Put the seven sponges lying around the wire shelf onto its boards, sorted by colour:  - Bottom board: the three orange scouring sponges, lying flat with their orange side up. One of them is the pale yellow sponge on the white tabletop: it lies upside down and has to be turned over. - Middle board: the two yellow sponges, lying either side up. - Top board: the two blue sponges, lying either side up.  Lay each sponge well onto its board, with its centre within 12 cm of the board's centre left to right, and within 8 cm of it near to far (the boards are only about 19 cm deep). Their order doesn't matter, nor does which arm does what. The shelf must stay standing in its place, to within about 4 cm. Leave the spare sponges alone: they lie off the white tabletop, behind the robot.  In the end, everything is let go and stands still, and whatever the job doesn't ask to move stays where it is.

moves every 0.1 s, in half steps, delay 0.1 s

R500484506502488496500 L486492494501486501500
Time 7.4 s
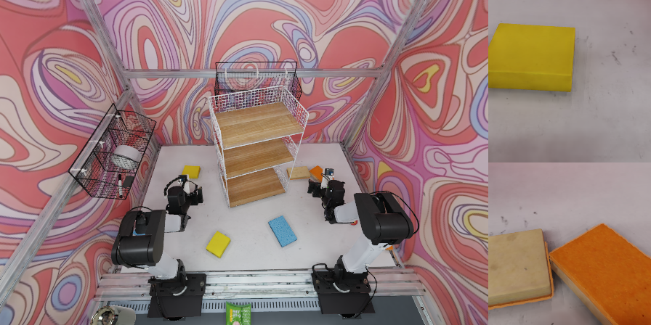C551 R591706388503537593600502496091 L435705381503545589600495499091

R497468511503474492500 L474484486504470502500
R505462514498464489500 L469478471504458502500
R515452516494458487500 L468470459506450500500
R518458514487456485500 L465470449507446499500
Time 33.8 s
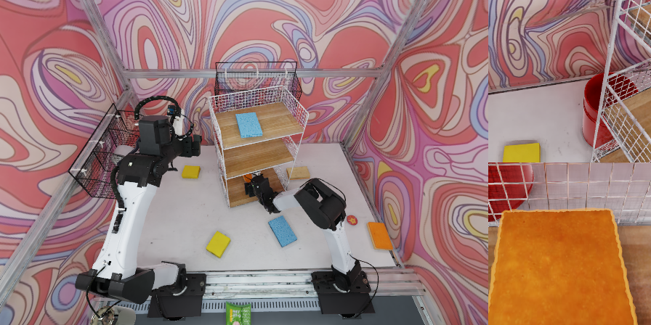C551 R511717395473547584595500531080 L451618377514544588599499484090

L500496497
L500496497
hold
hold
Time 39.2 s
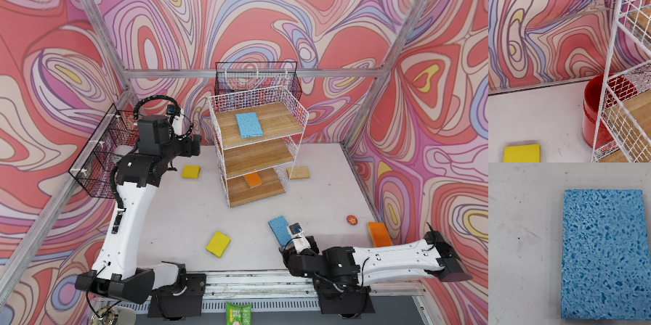C551 R545701311466568565589501545091 L451617377515544589599499484090

R504504502
hold
hold
hold
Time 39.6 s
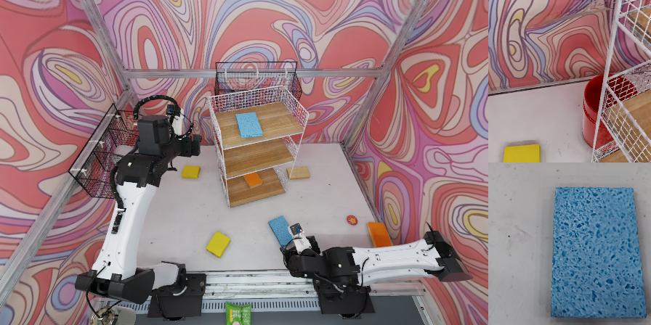C551 R546702312468568566589499545091 L451617377515544589599499484090

R491502514499496511500
R484504527502494523500
R483526534502494520500
R471540531501490516500
R462548526500488508500
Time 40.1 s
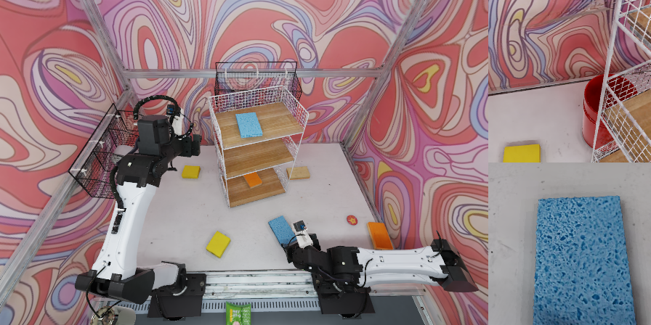C551 R548705317466565568591504542091 L451617377515544589599499484090

R460548525498488507500
R456534526500488508500
R455524527499488511500
R455516527501490513500
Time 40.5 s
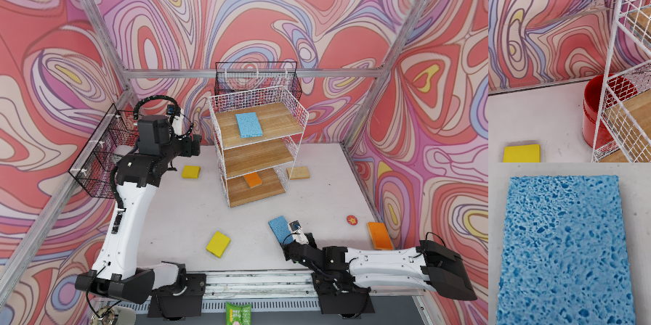C551 R549716321470567567591499542091 L451617377515544589599499484090

R457512527501490513500
R458508525501490513500
R460506525499490511500
R461500522501490513500
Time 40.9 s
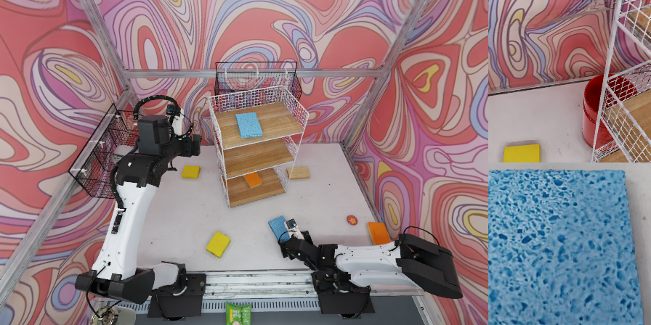C551 R548721325471569567591497542091 L451617377515544589599499484090

R465500521501492513500
R472506514498492507500
R482512510497492503500
R487512504494492500500
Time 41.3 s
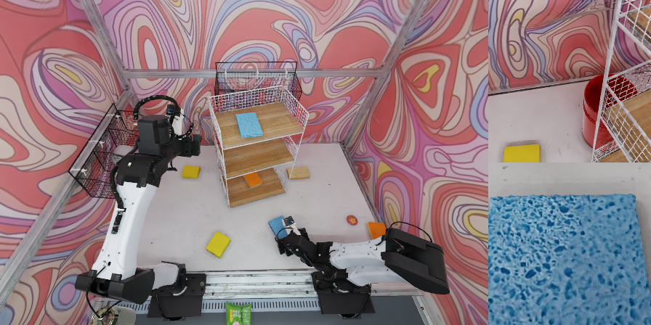C551 R545722328469567568591499542091 L451617377515544589599499484090

R490510498493492498500
R492510494493490498460
R493510493495492497460
R495510494495492497460
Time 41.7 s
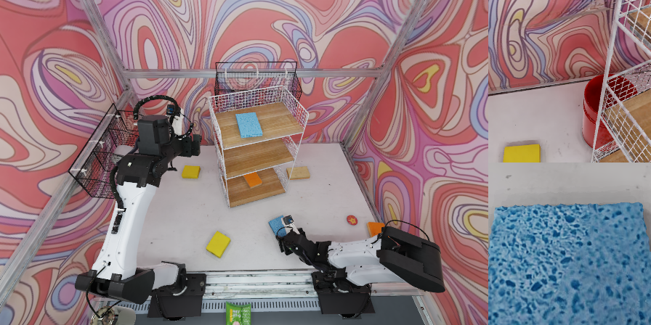C551 R544722329468566568591500542070 L451617377515544589599499484090

R496510496495492497460
R496510496495494497460
R497510494495494497460
R493488495497496503490
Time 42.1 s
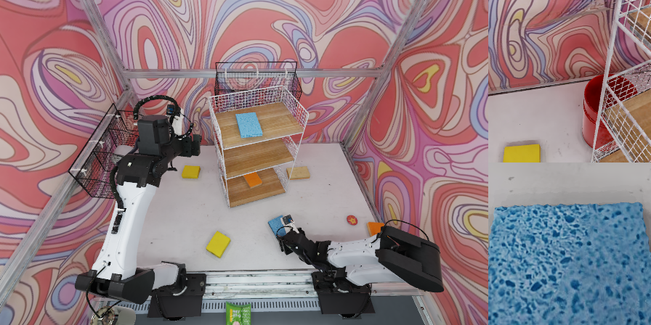C551 R544722330467566568590500543067 L451617377515544589599499484090

R487468498501498507490
R493450493500498506490
R496432493501500504490
R500428492500500503490
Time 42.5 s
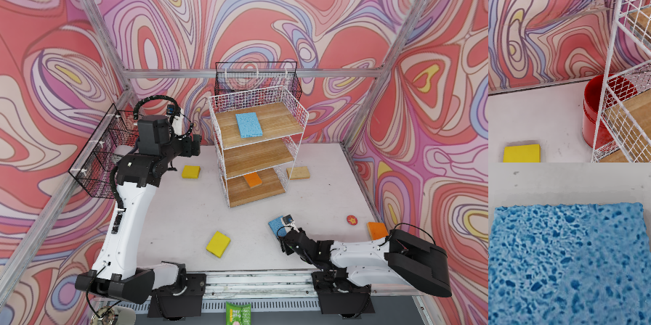C551 R544720328467568566589500545067 L451617377515544589599499484090

R508440488497500497490
R510468491497502494490
R507484493
R499486499
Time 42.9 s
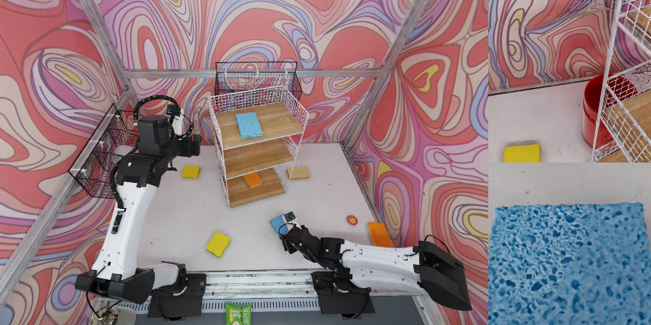C551 R545713327468570564589498546067 L451617377515544589599499484090

R490478504504504507490
R485474508505504512490
R482470510508504515490
R482472510508504515490
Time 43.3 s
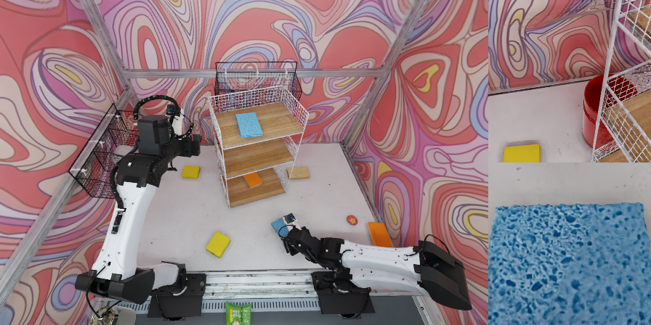C551 R547714326470572563589496546067 L451617377515544589599499484090

R487478509507504510490
R490482509505504509490
R494488508505502506490
R497494505
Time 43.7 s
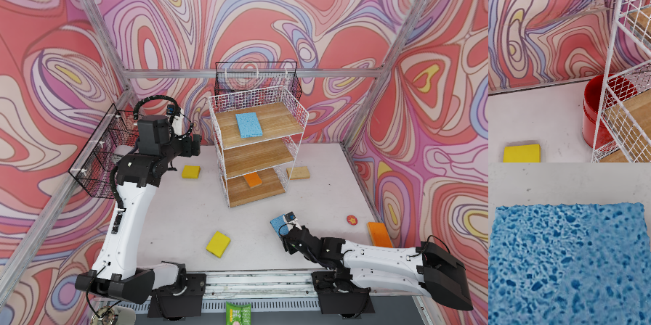C551 R545711326468570564589500545067 L451617377515544589599499484090

hold
hold
R504504499
R504506499
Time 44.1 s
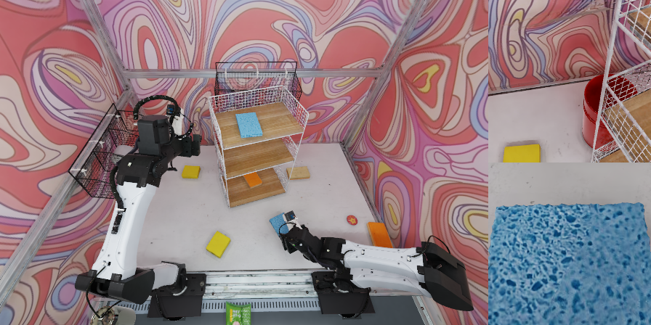C551 R544710327467568566589501545067 L451617377515544589599499484090

R504506499
R504506499
R503506497
R503506497
R503506497
R497478508503502500490
R489448521507504505490
R483404532512508508490
R481370541515510508490
R488356543517512507490
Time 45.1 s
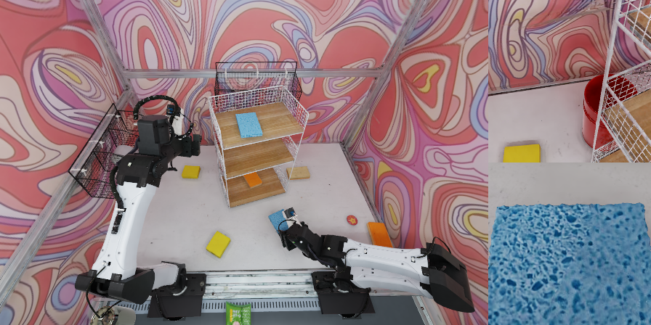C551 R542702330465564568590502544067 L451617377515544589599499484090

R498362540514512501490
R505368536514512498490
R508368533513512496490
R510366532511512498490
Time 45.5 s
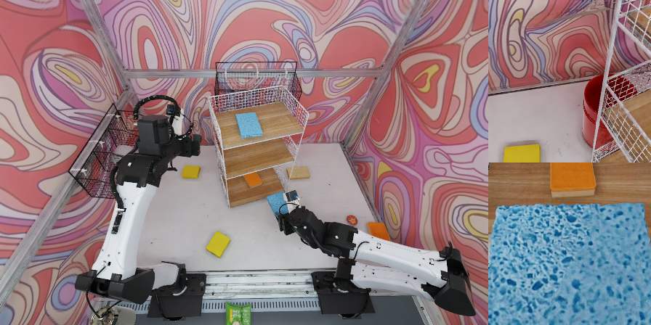C551 R538678336465554576592504539067 L451617377515544589599499484090

R511366530511512498490
R511366528511510498490
R511368525513510496490
R510368523513510496490
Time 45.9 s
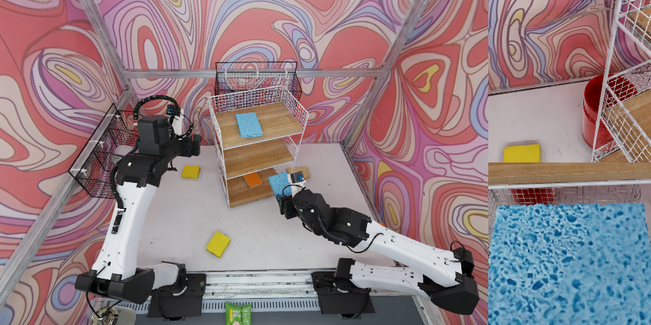C551 R537655342467546582594505535067 L451617377515544589599499484090

R507368523511512498490
R506370527510512496490
R501372531509512495490
R495384548506512492490
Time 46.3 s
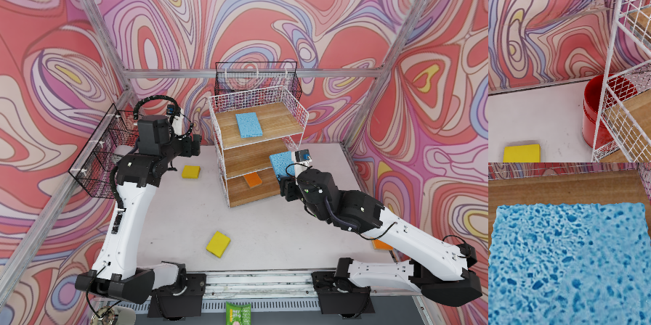C551 R535631346470539587595505531067 L451617377515544589599499484090

R488396562505512490490
R486428571503512489490
R488454573502510490490
R486468571500508492490
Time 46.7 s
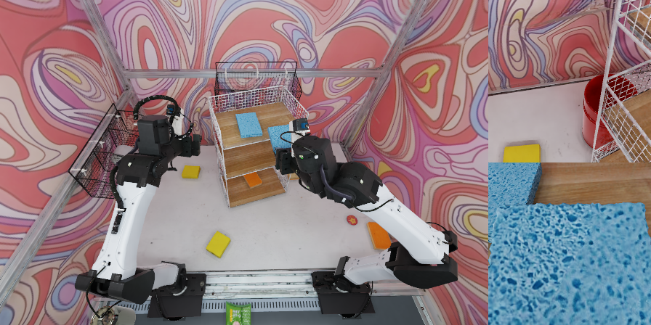C551 R532614357476535591597503524067 L451617377515544589599499484090

R490474552500504494490
R488480556
R490488563499498499490
R489488580500500500490
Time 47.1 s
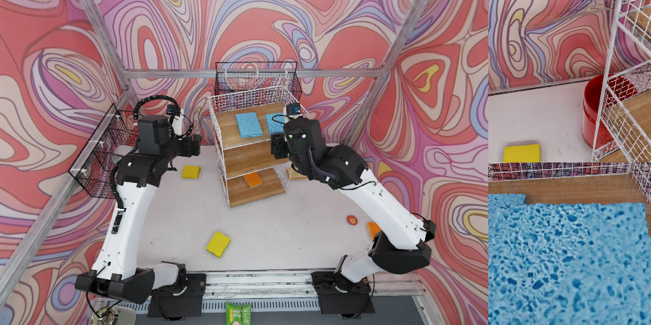C551 R531610367482534592598500519067 L451617377515544589599499484090

R484494563
R483504559
R487504555500494503490
R491498559503496506490
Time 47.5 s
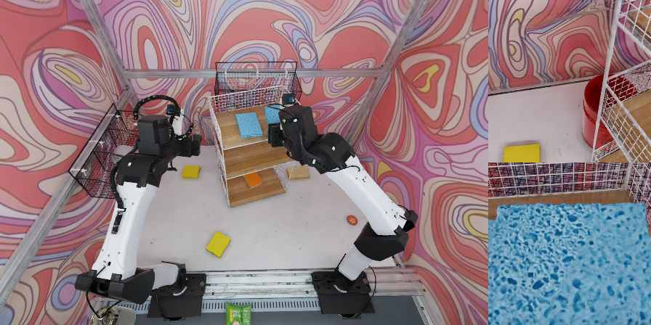C551 R530611378485536592599498517067 L451617377515544589599499484090

R489494550504496507490
R485496543504496507490
R487494533505496506490
R490492531505496506490
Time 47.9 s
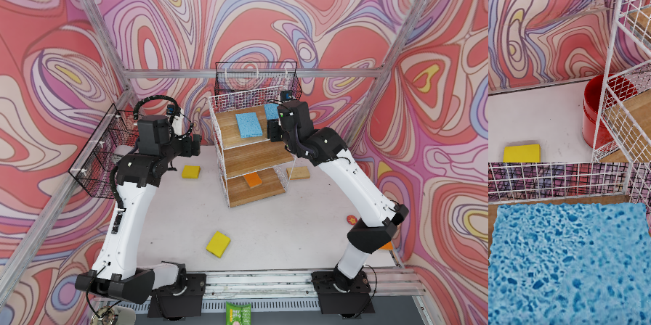C551 R530614386486537592599497516067 L451617377515544589599499484090

R490492528505496506490
R490494525504496507490
R490498522503496506490
R490500519503496506490
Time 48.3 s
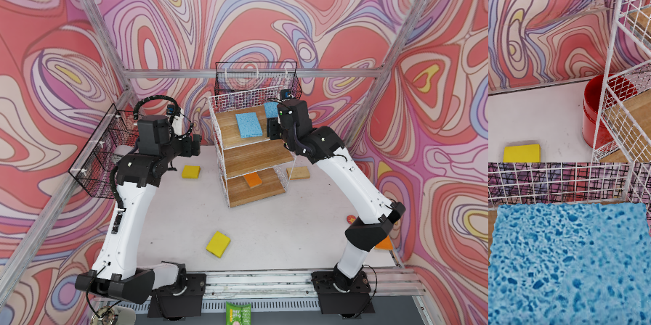C551 R530615389487536592599497515067 L451617377515544589599499484090

R490504519501496504490
R489506518
R489506515
R489506512
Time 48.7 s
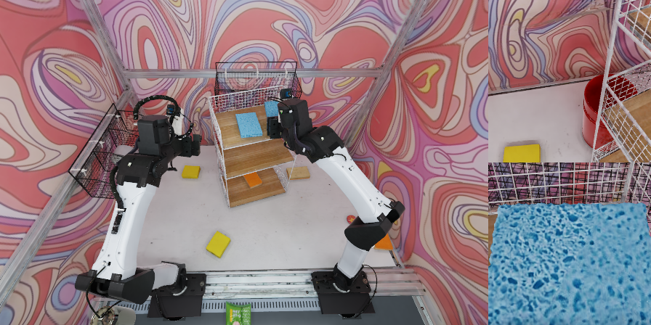C551 R530615390487536592599498515067 L451617377515544589599499484090

R488504511500496503521
R489504512500496503521
R491502511501496504518
R492502510
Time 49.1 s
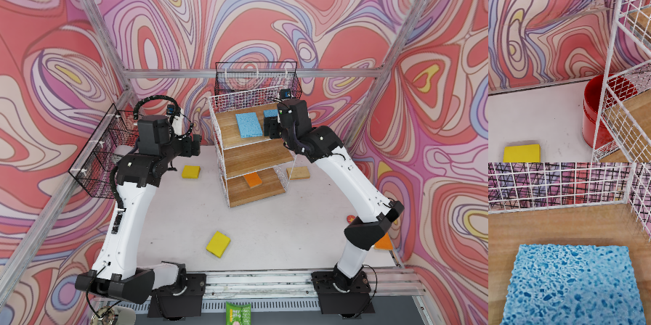C551 R530616391486536592599498516086 L451617377515544589599499484090

R494498505
R496498501
hold
hold
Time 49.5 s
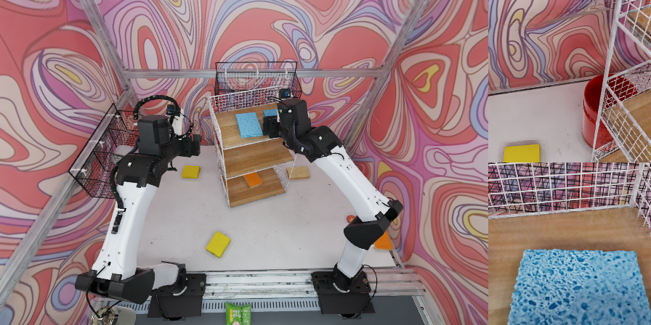C551 R529615392485535592599499517086 L451617377515544589599499484090

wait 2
R504490483500502500500
R509480468501504501500
R513472440
R520464415
R523462418500504500500
R522456411503502506505
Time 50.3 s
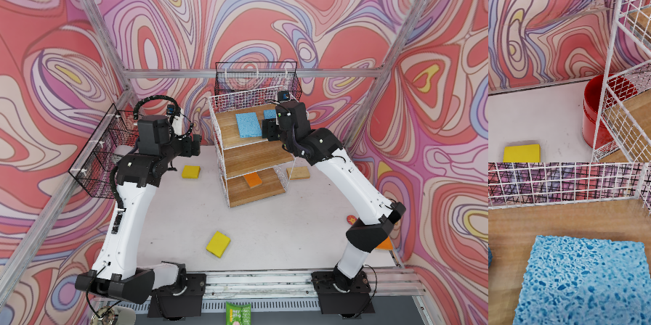C551 R528614386484536592598499518086 L451617377515544589599499484090

R515460412505498509505
R506466408507496510500
R496488409505492509500
R490504415505490509500
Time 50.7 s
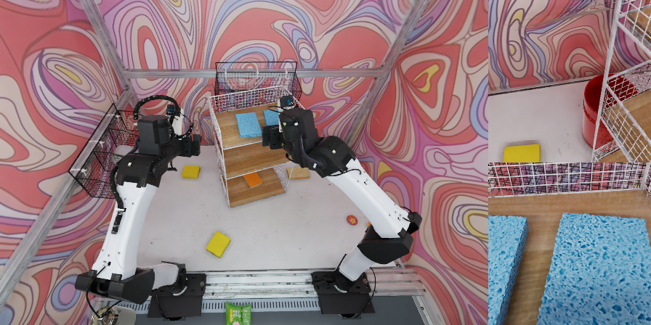C551 R527611374479534592597500522091 L451617377515544589599499484090

R484520423505490509500
R477526432507488510500
R476528441508488512500
R476530443508488512500
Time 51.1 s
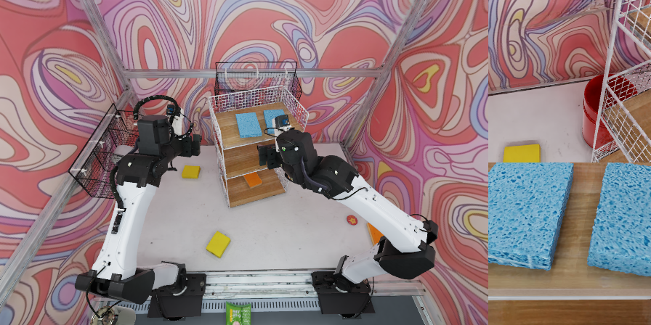C551 R522619362471535589595500532091 L451617377515544589599499484090

R488506463506494513500
R486506464506494513500
R484514464508494515500
R478538452505490512500
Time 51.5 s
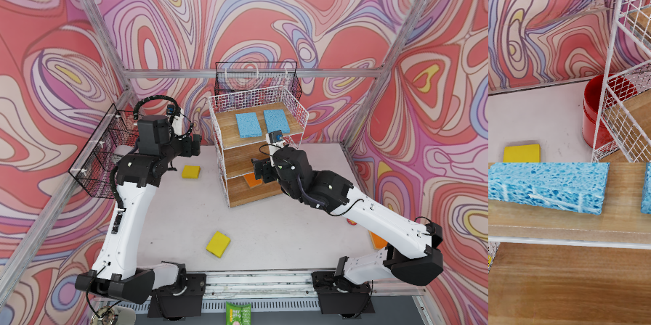C551 R518627356464534587592500538091 L451617377515544589599499484090

R485518462505492512500
R486512467506494513500
R484516464508492515500
R478534455505488512500
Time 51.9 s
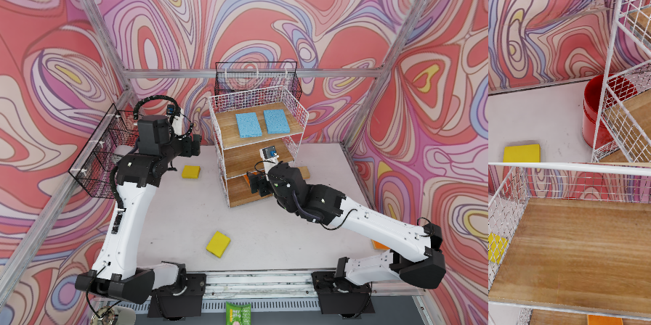C551 R514636350458534584590500544091 L451617377515544589599499484090

R474542453505486512500
R471540456505486512500
R471538456506486513500
R470536454505484514500
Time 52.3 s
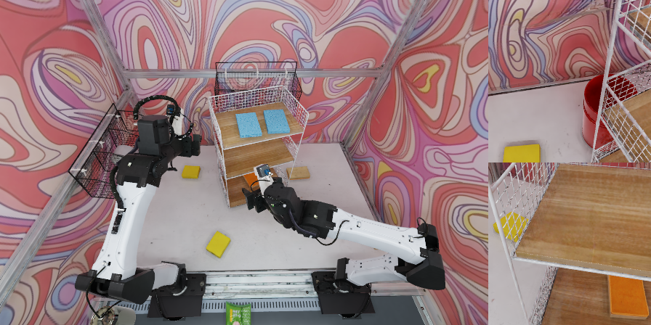C551 R509649343452535580586500551091 L451617377515544589599499484090

R470536454505484514500
R470536454505482514500
R478512466505488514500
R476514468505488512500
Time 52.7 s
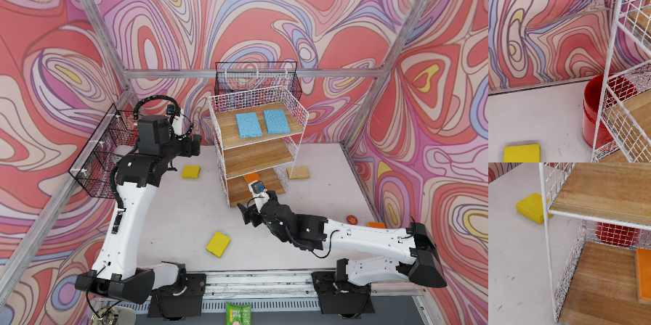C551 R505660337445534576581500558091 L451617377515544589599499484090

R474520465505486512500
R471546456504482507500
R478538466501486504500
R474538465501486504500
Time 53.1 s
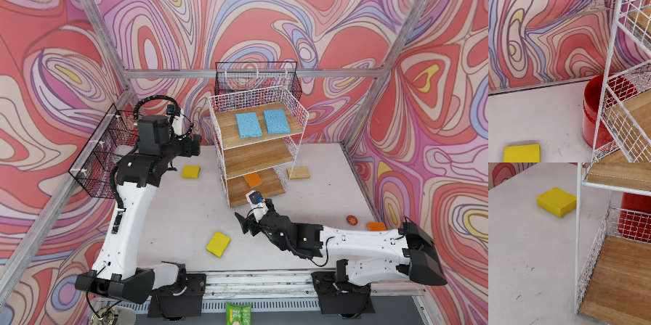C551 R502667332439532573577501564091 L451617377515544589599499484090

R469538463501484507500
R469556453503482506500
R476544465501486504500
R476538465503486506500
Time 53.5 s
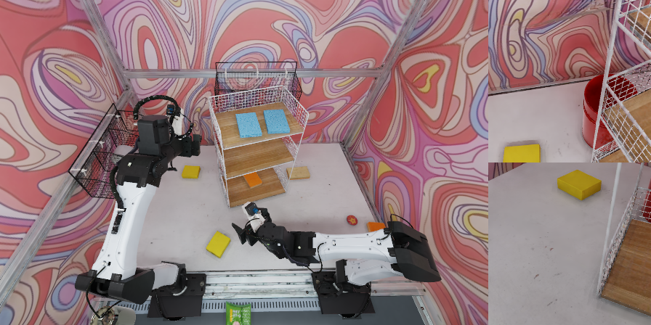C551 R499677327435533568572501569091 L451617377515544589599499484090

R474534462502484509500
R471552453503482506500
R477542462500486503500
R478540463501486504500
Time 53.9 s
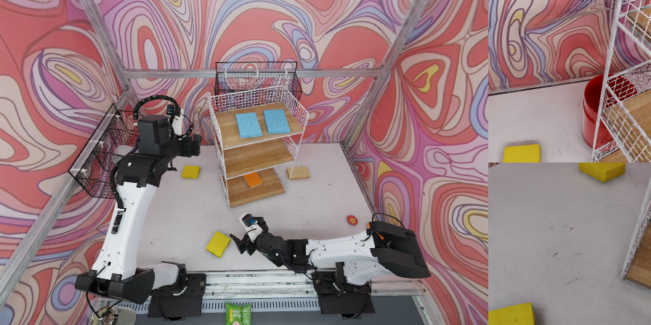C551 R496687322430534563567500574091 L451617377515544589599499484090

R477536462501484507500
R478552455501482504500
R482540462501486501500
R482526468501488504500
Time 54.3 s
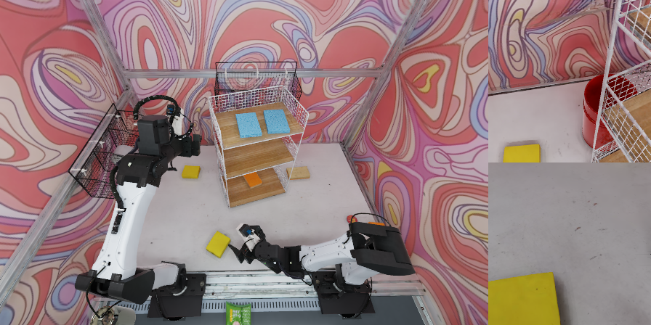C551 R494697317427536558562499579091 L451617377515544589599499484090

R483514472501490507500
R486522472501490504500
R490526474500490500500
R493514480500492503500
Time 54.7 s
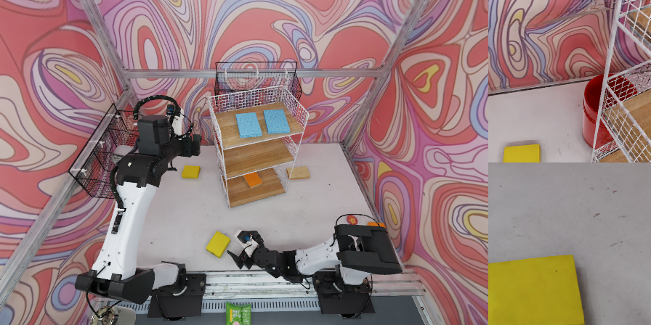C551 R492702313424536555558499581091 L451617377515544589599499484090

R494508484500494503500
R497508484500494500500
R497514484500494497500
R498518483500494497500
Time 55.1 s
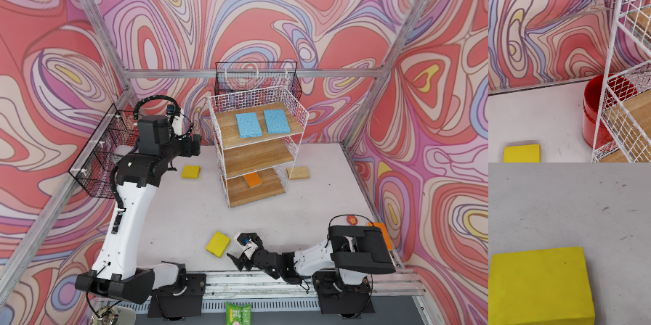C551 R492704312423535553557499582091 L451617377515544589599499484090

R498520483500494497500
R501518483500494497500
R499510487
R498502489
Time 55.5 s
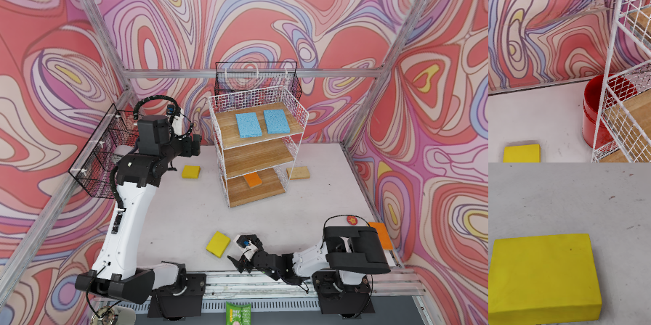C551 R492707311423537552555499583091 L451617377515544589599499484090

R498500489
R499500490
R499502490
R499502490
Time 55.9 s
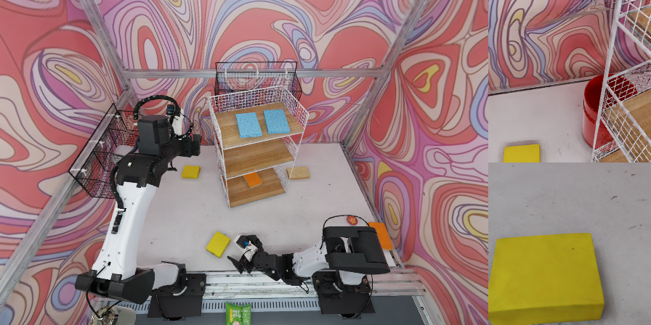C551 R492707311422537551555499584091 L451617377515544589599499484090

R499502493
R500502497
hold
hold
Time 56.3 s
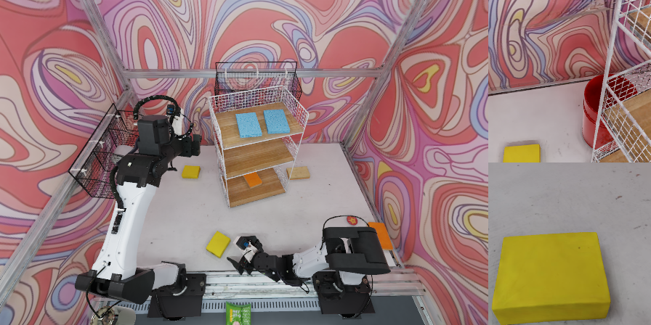C551 R492707310422537550554499584091 L451617377515544589599499484090

R515484511496508504500 L505514488496500504500
R533468522492516510500 L508530476491502505500
R553460533490522507500 L512554460483504508500
R567454539488526505500 L516572448477506510500
R573466545489530499500 L514576447474506510500
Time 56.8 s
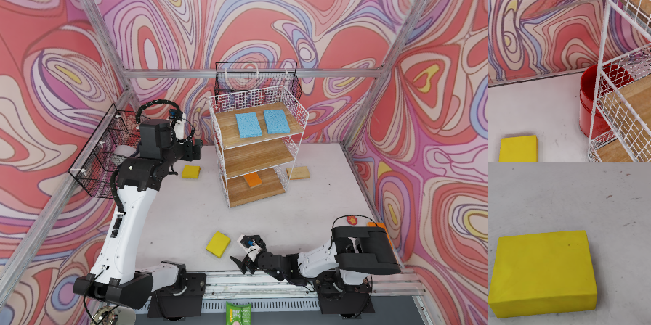C551 R496704311422536552556502583091 L452621373516547587598500482090

R582484547488530492500 L512582444471506513500
R587498546488530487500 L510586442470506514500
R594500545487530485500 L512590438468508512500
R570504534491524487500 L505568455475506511500
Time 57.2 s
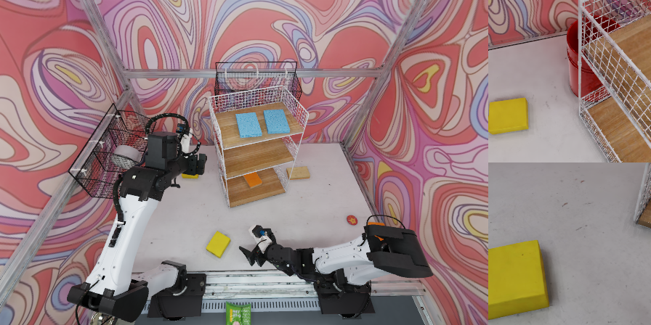C551 R506698316428538559565507575091 L455632365517558580598501478090

R572506532491522487500 L505566455475504511500
R578508532489524485500 L507570451475506511500
R592502536489528485500 L510586440470508514500
R569500526491522490500 L503566452475504511500
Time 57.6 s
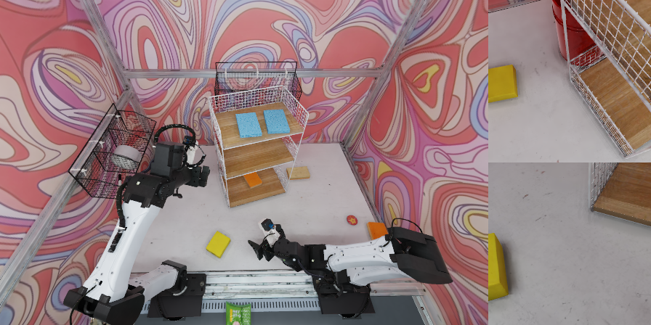C551 R515696320435542563572507569091 L458642359518566572597502474090

R572506524491522487500 L503564452475504511500
R582512526491522484500 L503570449472504511500
R595504531489526485500 L506586438468506512500
R574502522492520488500 L501568450474502510500
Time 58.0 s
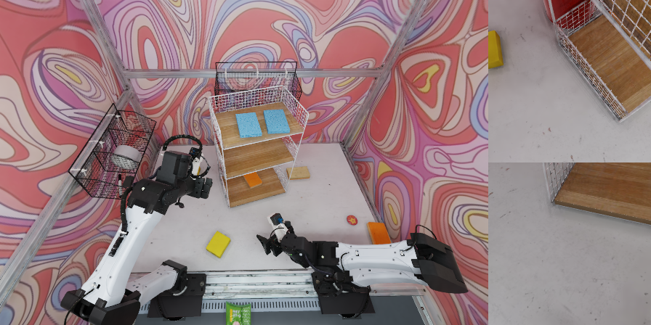C551 R524694324442546568578508562091 L460651352519574564595502470090

R574508517489520485500 L500568449474502510500
R580512514488520484500 L500570446472502511500
R592502519488524487500 L502584434468506512500
R569496514492518491500 L499566448474504513500
